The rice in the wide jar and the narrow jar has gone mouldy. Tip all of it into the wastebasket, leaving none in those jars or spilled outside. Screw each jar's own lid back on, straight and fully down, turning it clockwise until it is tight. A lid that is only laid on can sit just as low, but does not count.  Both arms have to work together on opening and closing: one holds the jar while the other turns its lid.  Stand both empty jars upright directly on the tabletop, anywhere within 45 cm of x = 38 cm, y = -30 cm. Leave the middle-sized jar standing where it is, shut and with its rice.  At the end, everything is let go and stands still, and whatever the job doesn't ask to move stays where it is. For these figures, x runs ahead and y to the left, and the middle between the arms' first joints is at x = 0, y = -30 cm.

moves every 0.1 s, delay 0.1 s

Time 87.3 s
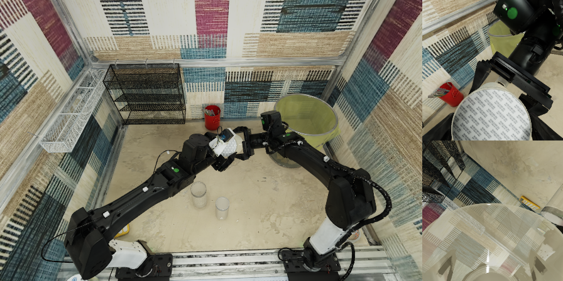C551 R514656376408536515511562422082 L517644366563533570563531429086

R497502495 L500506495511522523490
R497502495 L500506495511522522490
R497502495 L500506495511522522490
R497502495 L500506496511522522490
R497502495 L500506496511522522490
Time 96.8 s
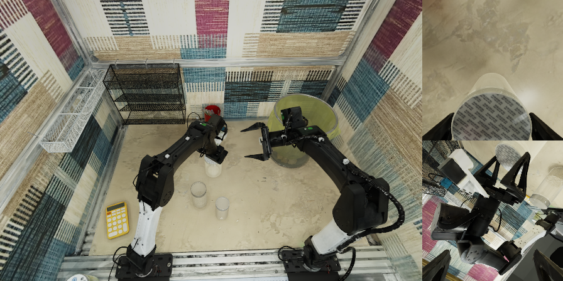C551 R530649372407534512513561422094 L505692384516596523582500443086

L488500497497492502490
L489501496497494502490
L491501495498497502490
L494501494498499502490
L496500495
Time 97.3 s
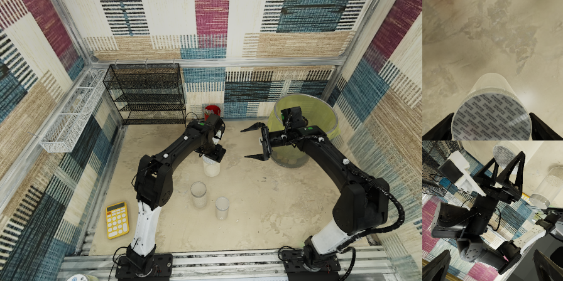C551 R530649372407534512513561422094 L502692385514596523587499450086

L499500496
L499500496
L499500496
L500500497
L500500497
L501500498
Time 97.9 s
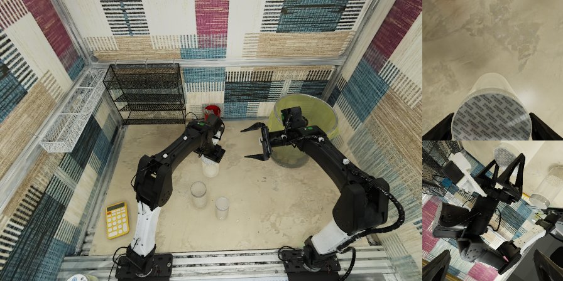C551 R530649372407534512513561422094 L501692384513596523587500450086

L501500498
hold
hold
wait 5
L501500499500500500514
L501500500500500500509
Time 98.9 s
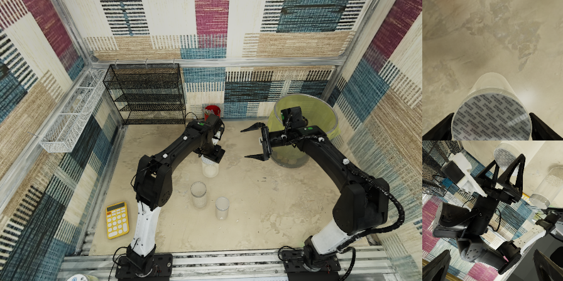C551 R530649372407534512513561422094 L501692384513597522587500450086

L501500500500500500508
L503499502
L506497507503500497500
L506497509504500497500
L506490509504500497500
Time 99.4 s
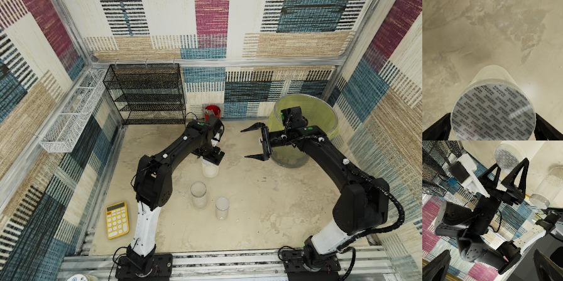C551 R530649372407534512513561422094 L499693381510598519587501450093

L506483508503500497500
L505472506502500498500
L504464505
L498468496
L491477485497500501500
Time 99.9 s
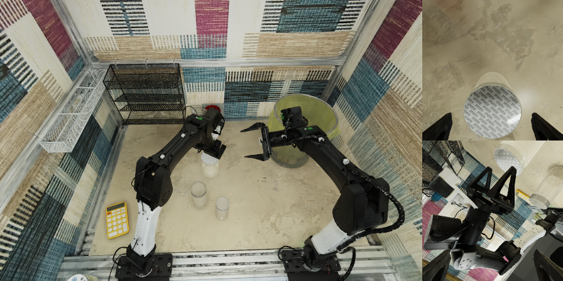C551 R530649372407534512513561422094 L501682385514596525587500450093

L485479474495500502500
L483467470497500501500
L484461472
L486460476
L491473484
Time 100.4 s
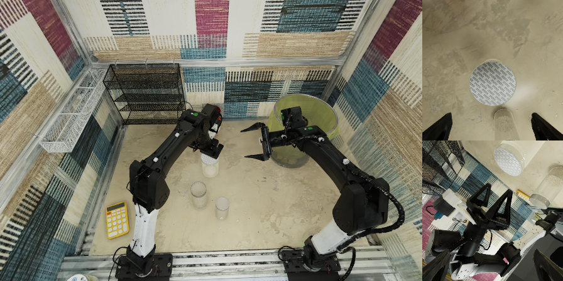C551 R530649372407534512513561422094 L497674377512597521587500450093

L495486491
L499492496
L500492498
L500492499
L500492500
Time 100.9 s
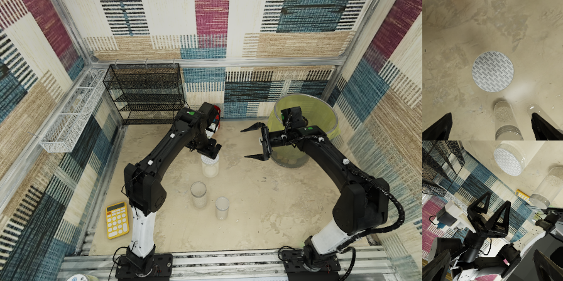C551 R530649372407534512513561422094 L495671374511597520587500450093

L500492500
L501492500
L500493500
L500494500
L500496500
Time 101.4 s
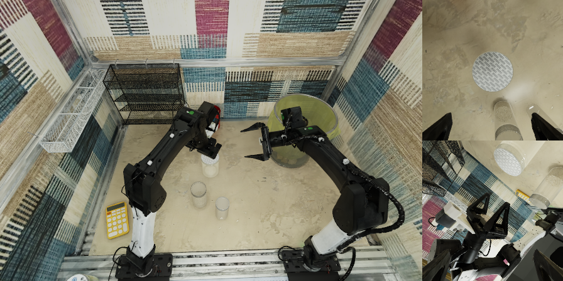C551 R530649372407534512513561422094 L495670374512597521587500450093

L500498500
hold
hold
hold
hold
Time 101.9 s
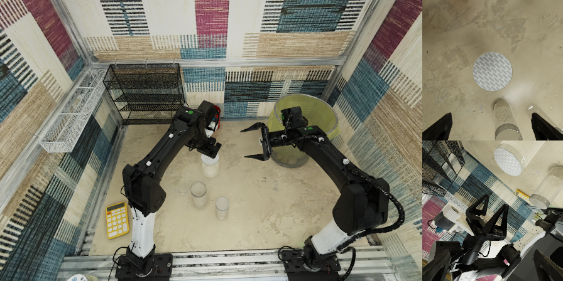C551 R530649372407534512513561422094 L495669374512597521587500450093

hold
hold
hold
hold
hold
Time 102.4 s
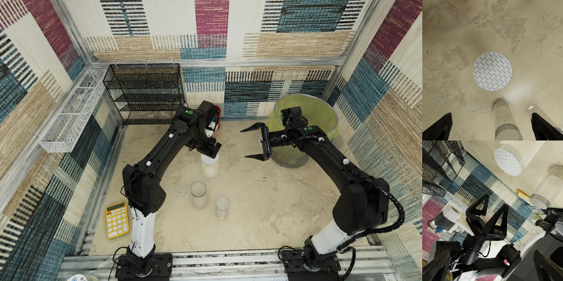C551 R530649372407534512513561422094 L495669374512597521587500450093

hold
hold
hold
hold
hold
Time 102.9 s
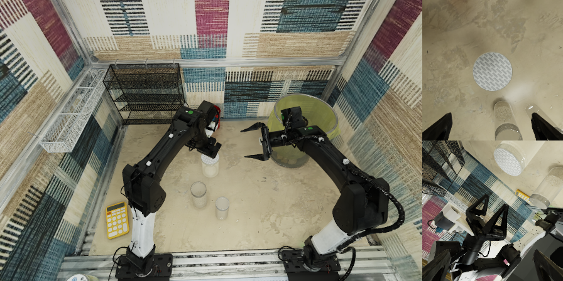C551 R530649372407534512513561422094 L495669374512597521587500450093

done
